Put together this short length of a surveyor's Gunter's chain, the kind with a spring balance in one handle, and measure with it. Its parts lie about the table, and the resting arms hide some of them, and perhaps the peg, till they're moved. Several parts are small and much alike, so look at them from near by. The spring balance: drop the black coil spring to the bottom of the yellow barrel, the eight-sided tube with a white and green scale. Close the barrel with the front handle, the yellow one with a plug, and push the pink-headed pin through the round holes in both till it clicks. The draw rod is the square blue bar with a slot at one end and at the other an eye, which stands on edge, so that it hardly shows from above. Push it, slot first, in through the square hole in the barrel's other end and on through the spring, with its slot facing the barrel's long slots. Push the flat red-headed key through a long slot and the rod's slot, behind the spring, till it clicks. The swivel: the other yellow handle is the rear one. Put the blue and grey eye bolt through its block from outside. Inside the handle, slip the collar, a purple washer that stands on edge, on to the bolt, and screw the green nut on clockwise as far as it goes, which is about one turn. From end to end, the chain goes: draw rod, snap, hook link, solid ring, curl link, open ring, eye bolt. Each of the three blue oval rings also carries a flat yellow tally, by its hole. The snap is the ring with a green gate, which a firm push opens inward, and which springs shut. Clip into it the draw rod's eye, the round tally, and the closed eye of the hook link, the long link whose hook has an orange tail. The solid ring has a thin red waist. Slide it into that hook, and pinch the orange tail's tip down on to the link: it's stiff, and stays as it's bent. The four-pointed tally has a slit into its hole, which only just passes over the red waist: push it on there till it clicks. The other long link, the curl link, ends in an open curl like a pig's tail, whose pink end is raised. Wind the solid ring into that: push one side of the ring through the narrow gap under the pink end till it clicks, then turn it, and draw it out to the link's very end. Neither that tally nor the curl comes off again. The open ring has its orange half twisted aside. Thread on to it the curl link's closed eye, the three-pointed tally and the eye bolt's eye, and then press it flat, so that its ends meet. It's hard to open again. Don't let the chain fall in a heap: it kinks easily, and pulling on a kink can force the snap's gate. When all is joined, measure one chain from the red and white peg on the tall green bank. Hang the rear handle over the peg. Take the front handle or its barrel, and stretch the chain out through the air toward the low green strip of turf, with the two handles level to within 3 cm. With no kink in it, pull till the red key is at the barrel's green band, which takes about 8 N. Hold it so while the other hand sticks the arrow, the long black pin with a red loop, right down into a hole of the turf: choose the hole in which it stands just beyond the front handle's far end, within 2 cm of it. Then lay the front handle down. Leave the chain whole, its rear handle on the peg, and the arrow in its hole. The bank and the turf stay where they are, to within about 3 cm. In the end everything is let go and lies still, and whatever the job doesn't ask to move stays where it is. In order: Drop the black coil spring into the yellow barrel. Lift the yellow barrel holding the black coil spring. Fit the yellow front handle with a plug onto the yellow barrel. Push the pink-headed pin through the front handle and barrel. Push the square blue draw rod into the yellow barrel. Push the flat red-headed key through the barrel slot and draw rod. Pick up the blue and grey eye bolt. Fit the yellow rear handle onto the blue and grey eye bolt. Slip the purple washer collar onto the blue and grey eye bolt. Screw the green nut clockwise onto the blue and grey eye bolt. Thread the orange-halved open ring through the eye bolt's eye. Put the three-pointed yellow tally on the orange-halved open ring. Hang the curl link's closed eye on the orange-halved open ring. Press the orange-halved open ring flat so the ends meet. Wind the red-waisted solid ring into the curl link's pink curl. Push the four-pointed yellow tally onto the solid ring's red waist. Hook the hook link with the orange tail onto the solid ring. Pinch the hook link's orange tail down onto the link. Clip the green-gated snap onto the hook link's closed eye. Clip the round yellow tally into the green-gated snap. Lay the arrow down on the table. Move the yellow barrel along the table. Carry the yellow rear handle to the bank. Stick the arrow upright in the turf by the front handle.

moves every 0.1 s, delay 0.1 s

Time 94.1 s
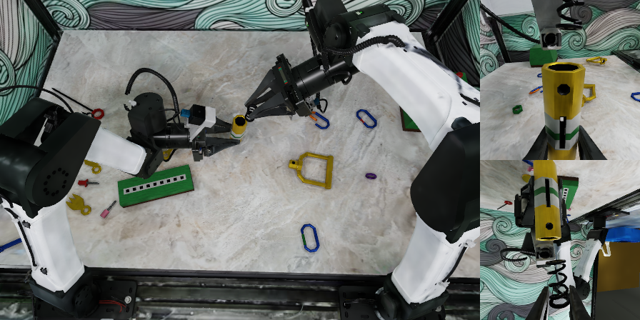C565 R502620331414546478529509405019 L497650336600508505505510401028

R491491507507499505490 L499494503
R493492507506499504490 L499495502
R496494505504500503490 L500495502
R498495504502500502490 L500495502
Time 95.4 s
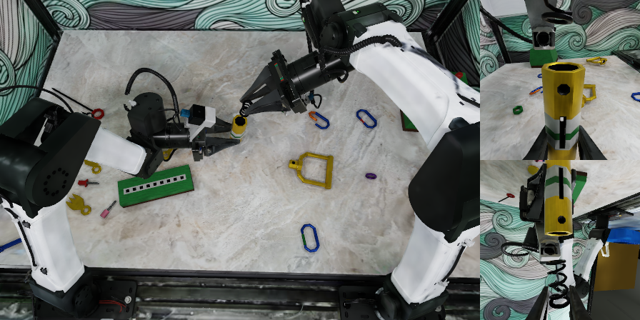C565 R500618332412544479530515406019 L497650336600508505505510401028

R499498502 L500495502
L500495502
L500495502
L499495502
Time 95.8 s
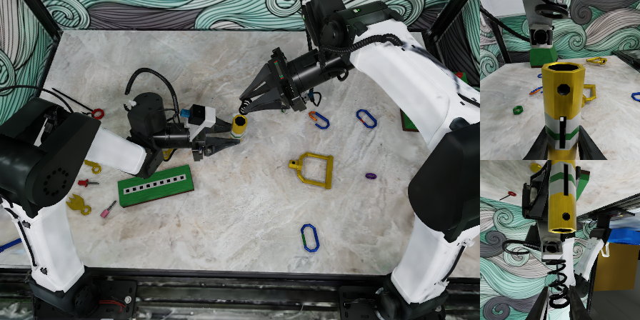C565 R500618333412543480530516406019 L497650336600508505505510401028

L499495502
L499495502
L500495502
L500495502
L500496502
L500496502
L500496502
L500496502
L500496502
L500496502
L500496501
L500498501
hold
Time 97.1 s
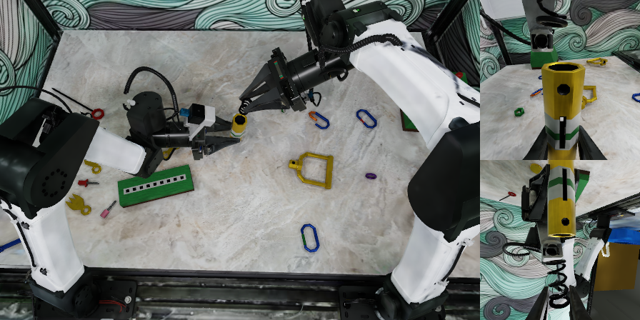C565 R500618333412543480530515406019 L497648336600507506505512401028

hold
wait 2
R499504499498499501490
R498507498496498501490
R497509497495497502490
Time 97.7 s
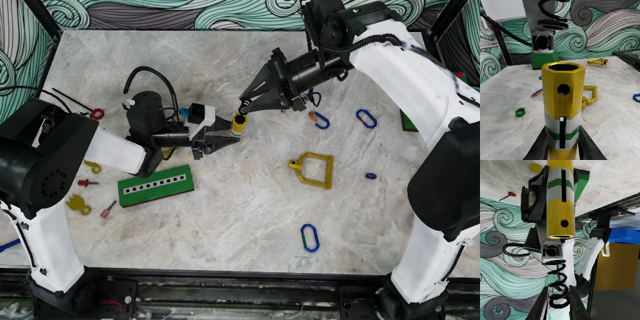C565 R500619333412543479530514406019 L497648337600507506505512401028

R498510497496497502490
R498508496497497502490
R498507496498498502490
R499506496
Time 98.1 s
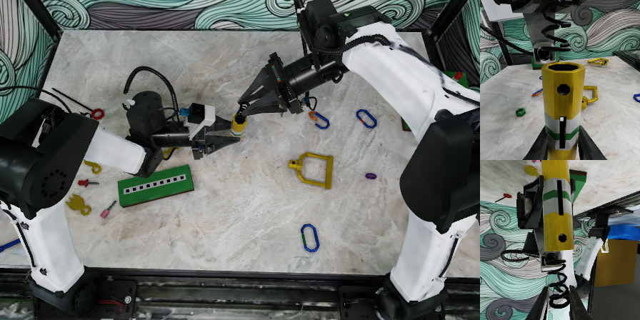C565 R499622333412540476531511406019 L497648337600507506505512401028

R499505496
R500505496
R500505496
R500506496
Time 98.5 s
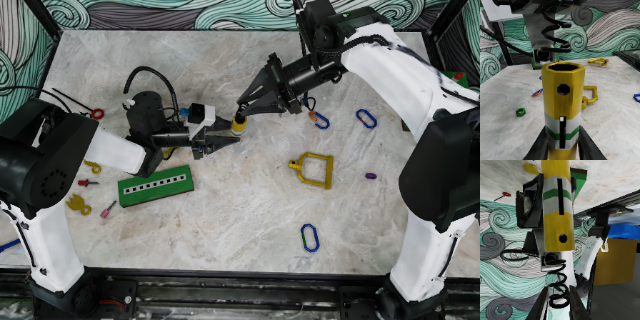C565 R499621333412540476531512406019 L497648337600507506505512401028

R500506496
R501506496
R501506496
R501506496
R501506496
R501506496
R501505497
R500502498
hold
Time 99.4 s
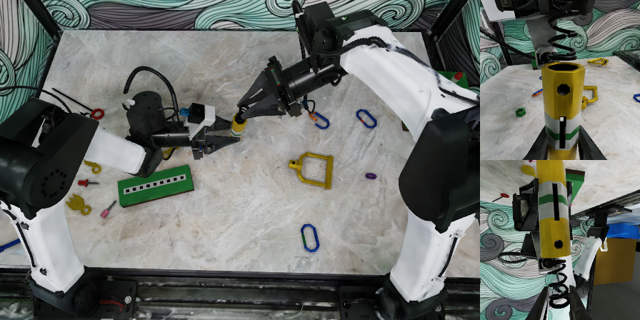C565 R499623333412540475532510406019 L497648337600507506505512401028

hold
R499504500499499498490
R499508501499498496490
R498511502499498496490
R499510502500499497490
R500509501500500497490
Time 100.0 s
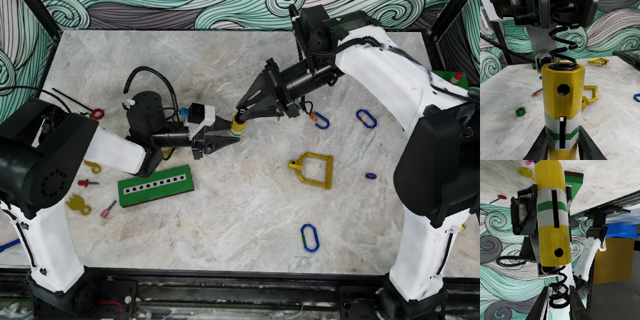C565 R498625333412540473533509406019 L497649337600507506506512401028

R500510501
R500513501501500497490
R500513502501500497490
R500511502500500497490
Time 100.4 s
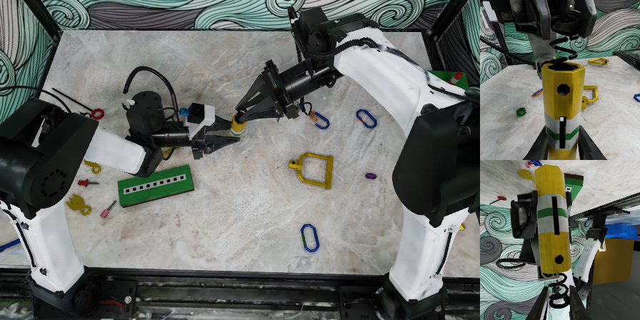C565 R498627333412540473533509406019 L497648337600507506506512401028

R500509501500500497490
R501507501500500497490
R501506501
R501506501
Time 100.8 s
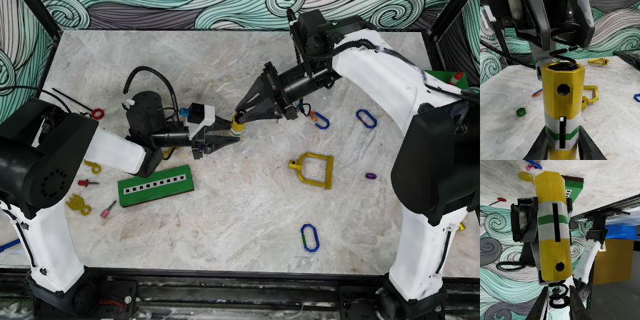C565 R498628333413540472534509406019 L497648337600507506506512401028

R501506501
R501505500
R501505500
R501504500
R501504501
R501504501
R501504500
R501504501
R501503500
R501503500
R501503500
R501503500
R501503501
R501503500501500498514
R501503500501500498514
R501503500501500498513
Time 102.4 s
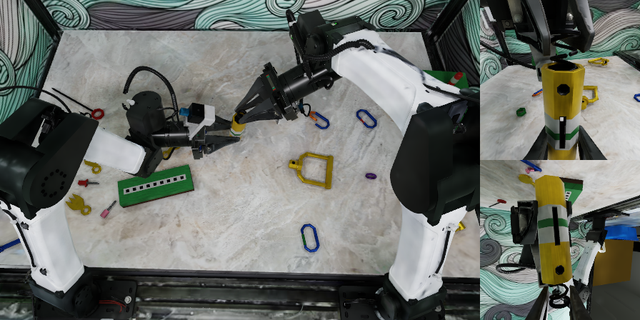C565 R498628333413541472534509406032 L497648337600507506506512401028

R501503501
R501502501
R501502501
R501502501
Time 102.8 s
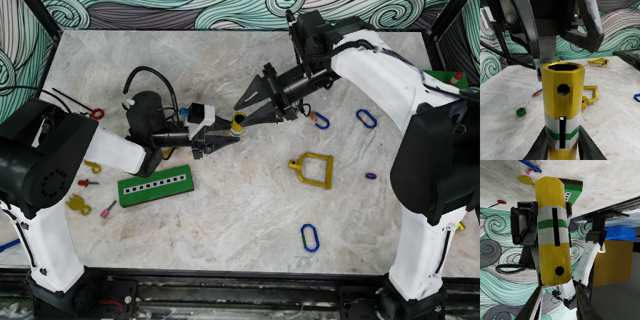C565 R498628333413541472534509406032 L497648337600507506506512401028

R510498504
R520494508500501498500
R531501507506499494500
R539508506512497490500
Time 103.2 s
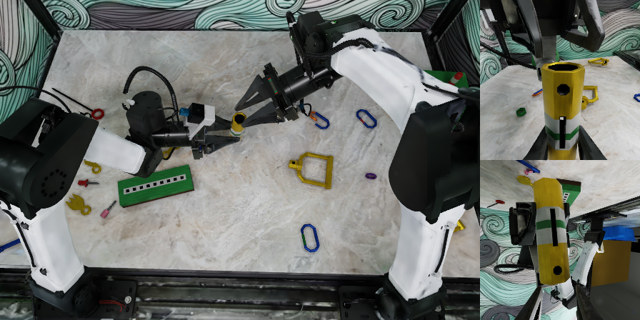C565 R500628334414542472535510407032 L497648337600507506506512401028

R540518500517493486500
R536522495519490484500
R535524492520488483500
R536524490520487483500
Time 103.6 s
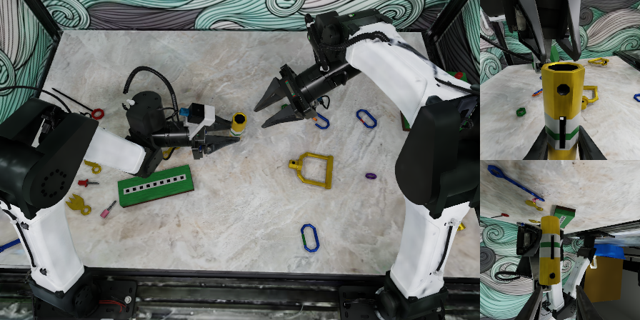C565 R510636334422556473543518412032 L497648337600507506506512401028

R538520491521486483500
R540515493523486483500
R540513495523485483500
R540514497522484483500
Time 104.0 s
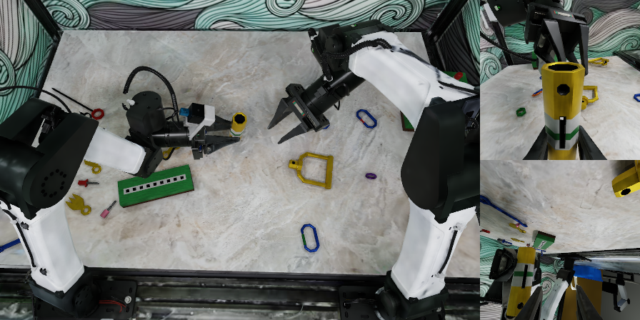C565 R520645330438574473561523424032 L497648337600507506506512401028

R541515499521483483500
R542516499520482482500
R543514498519481482500
R543512499519481482500
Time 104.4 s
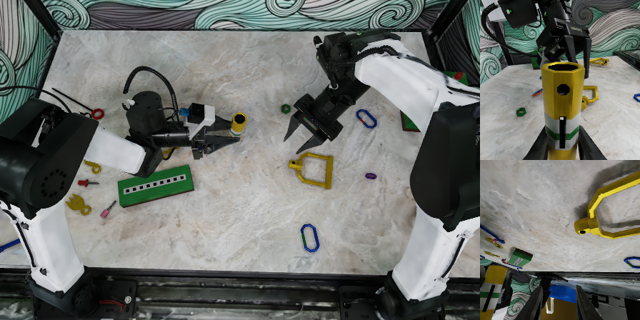C565 R530653327455586474577522440032 L497648337600507506506512401028

R543510500518480482500
R543510500517480482500
R533504503513485486500
R532503503512486487500
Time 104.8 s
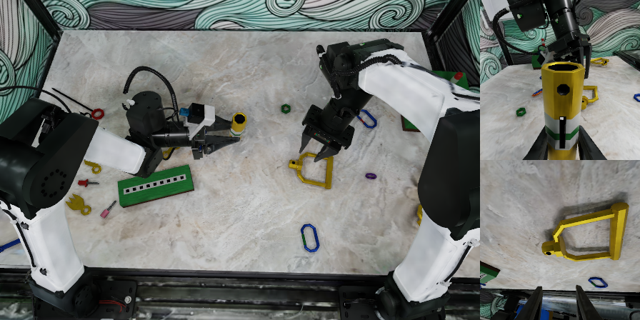C565 R539658325472593476589515457032 L497648337600507506506512401028

R530501504511487488500
R530501502510488488500
R524497503508491491500
R522496504508492492500
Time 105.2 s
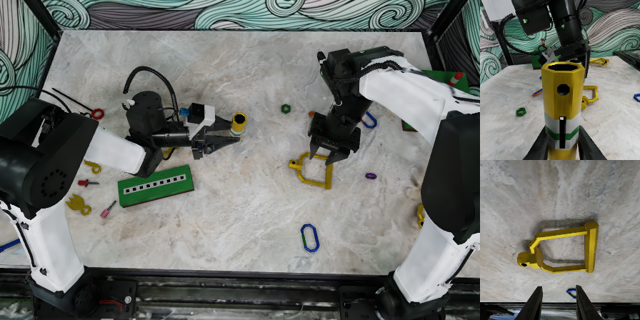C565 R543661324482596478594510467032 L497648337600507506506512401028

R520495503507493493500
R520495502506494493500
R519495502506494493500
R519494503506495493500
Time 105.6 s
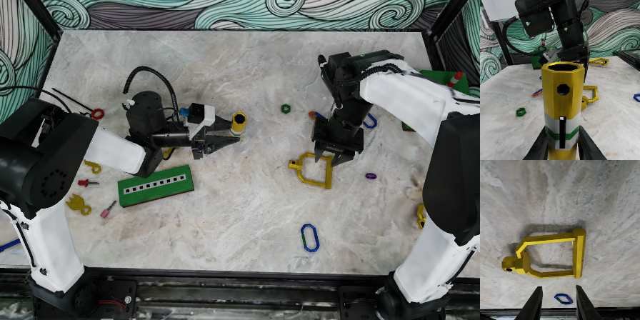C565 R547662324488597478596506474032 L497648337600507506505512401028

R519494502506495493500
R518494502506495493500
R515493503506497495500
R512491504505498496500
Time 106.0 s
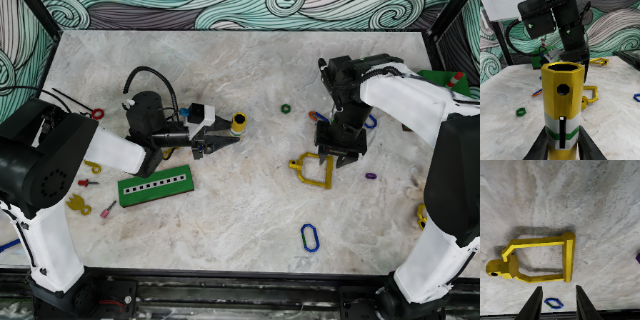C565 R549663323494598479598502480033 L497648337600507506505512401028

R510490504505500497500
R509490504505500498500
R509490504505501498500
R509490504505501498500
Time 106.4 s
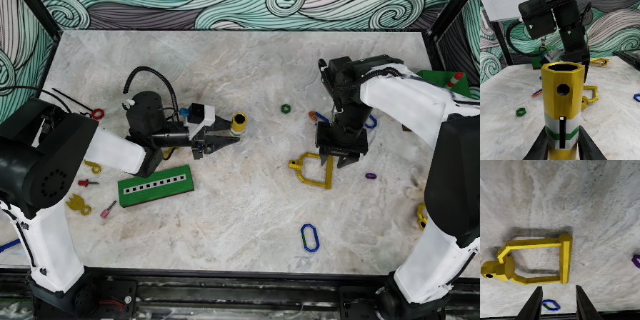C565 R550663324494598480598502481032 L497648337600507506505512401028

R509490503504501498500
R509490503504501498500
R508490503504501498500
R508490503504501498500
R508490503504501498500
R508490503504501498500
R508490503504501498500
R508490503504501498500
R508491502503501498500
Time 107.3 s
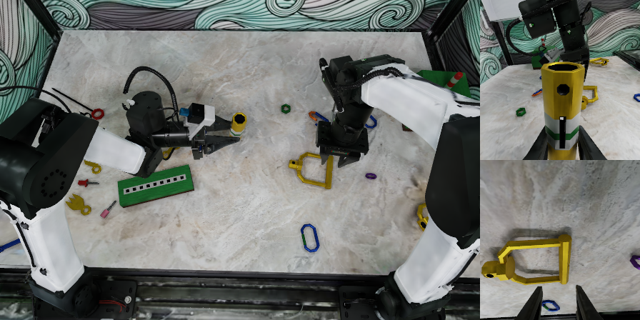C565 R550662324495598482598502481033 L497648337600507506505512401028

R505494501
R503498499
R502500498
R501500498
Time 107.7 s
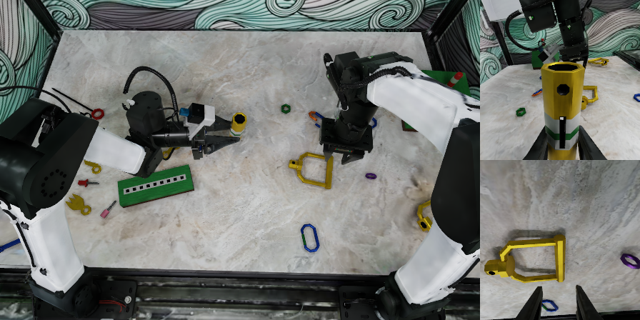C565 R552661325496599484598501480033 L497648337600507506505512401028

hold
hold
R501500498
R501500498
R501500498
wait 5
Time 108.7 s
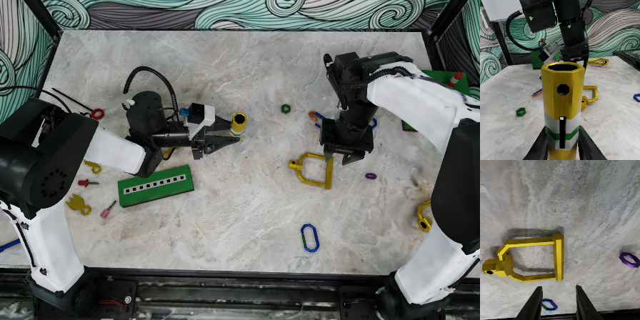C565 R552661324496598483598501480033 L497648337600507506505512401028

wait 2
R499510499500500500495
R499518498500499500495
R498524498
R497520501
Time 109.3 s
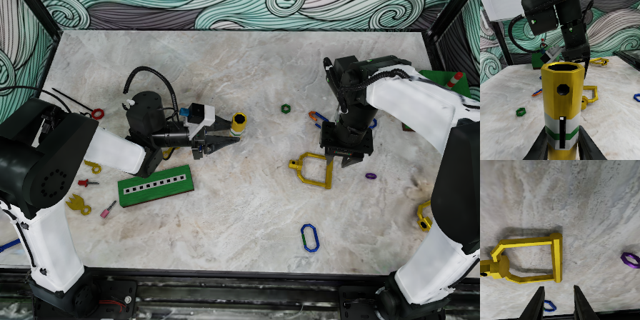C565 R552664322496598482598500480028 L497648337600507506505512401028

R497519504
R497519505
R498520503
R498520502
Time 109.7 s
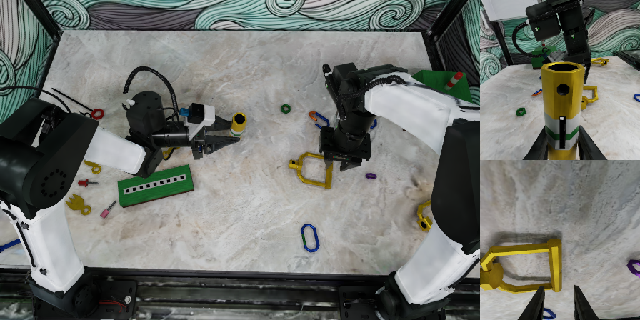C565 R552667322496599483598501480028 L497648337600507506505512401028

R498520502
R498519501
R498519501
R498517501
